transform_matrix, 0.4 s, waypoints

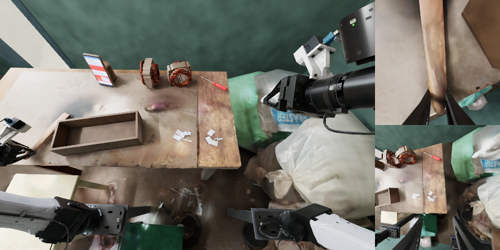R 273 -205 269, 46 23 -86, -1 -96 -26, 56. L 210 604 22, 29 -18 -94, -42 -91 5, 26. Camera 53 9 563, 46 1 -89, 2 -100 0
right matrix: 0.888 -0.011 0.460 0.273 -0.130 -0.965 0.228 -0.205 0.442 -0.263 -0.858 0.269; gripper: 0.056
left matrix: 0.861 -0.421 0.286 0.210 -0.384 -0.906 -0.180 0.604 0.335 0.045 -0.941 0.022; gripper: 0.026

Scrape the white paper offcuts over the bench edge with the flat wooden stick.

right matrix: 0.874 -0.041 0.483 0.278 -0.179 -0.953 0.243 -0.162 0.451 -0.299 -0.841 0.263; gripper: 0.055
left matrix: 0.855 -0.419 0.306 0.214 -0.389 -0.908 -0.156 0.600 0.343 0.014 -0.939 0.098; gripper: 0.000
